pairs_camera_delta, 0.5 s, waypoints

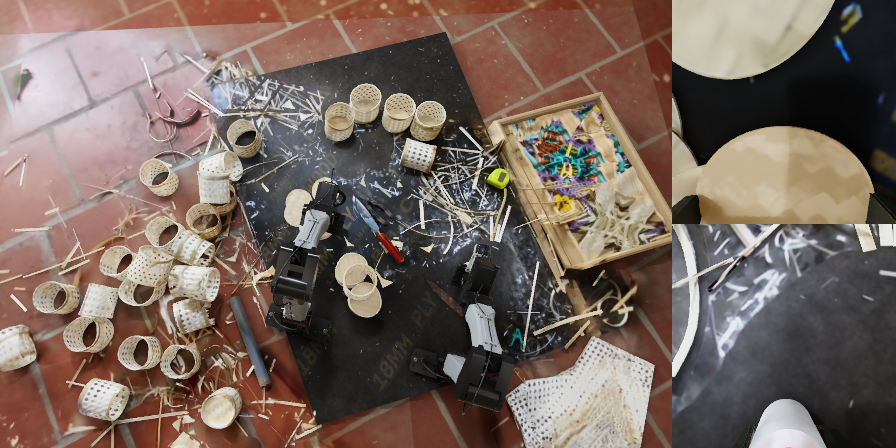R 413 142 1399, 17 -29 94, 95 30 -8, 32. L -43 -6 1459, -1 9 100, 96 27 -2, 86. Camera 1423, 0 -26 -96

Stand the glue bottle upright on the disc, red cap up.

R: position x=-16 y=-34 z=-97 rotation rx=+0.0 ry=-1.0 rz=-4.1 grip=-11 | L: position x=+12 y=-9 z=-97 rotation rx=-0.1 ry=+2.3 rz=+6.9 grip=-7
